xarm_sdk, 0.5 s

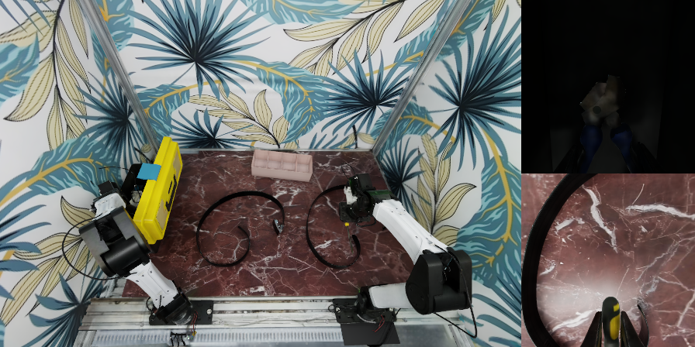R 299 -285 107, 28 -3 -96, -6 -100 1, 15. L 320 507 47, 28 -5 -96, 1 -100 5, 51. Camera -103 68 891, 61 -3 -79, -1 -100 2
right.set_servo_cartesian([299.1, -285.3, 107.1, 179.5, -16.6, -3.5])
right.set_gripper_position(139)
left.set_servo_cartesian([320.0, 506.8, 47.4, 176.7, -16.3, 1.3])
left.set_gripper_position(466)

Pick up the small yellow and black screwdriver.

right.set_servo_cartesian([298.9, -285.4, 107.0, 179.5, -16.5, -3.5])
right.set_gripper_position(80)
left.set_servo_cartesian([319.9, 503.4, 28.5, 176.0, -15.9, 1.3])
left.set_gripper_position(411)
